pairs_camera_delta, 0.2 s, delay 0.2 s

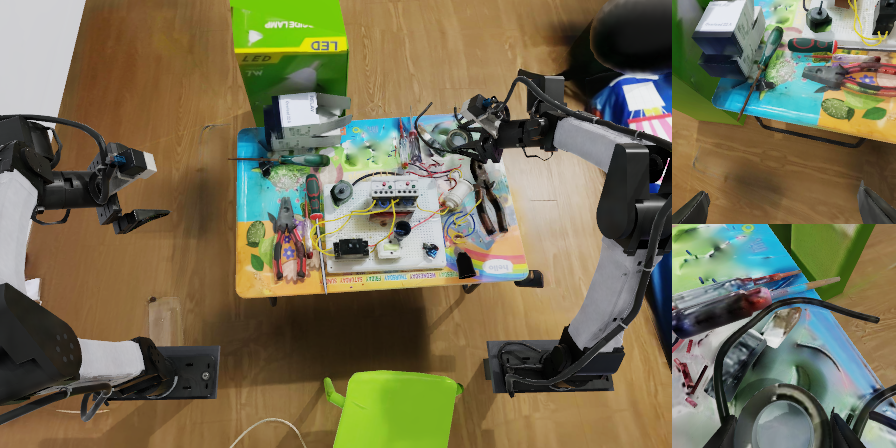R 278 -189 957, -75 -6 66, 35 -88 32, 54. L -313 -63 741, 66 -9 74, 32 93 -18, 91. Camera 854, 1 -34 -94

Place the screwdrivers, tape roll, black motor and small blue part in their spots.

R: position x=+1 y=-27 z=-50 rotation rx=+7.1 ry=+0.1 rz=+0.1 grip=-14 | L: position x=+0 y=+0 z=+0 rotation rx=-0.1 ry=+0.0 rz=+0.0 grip=+1
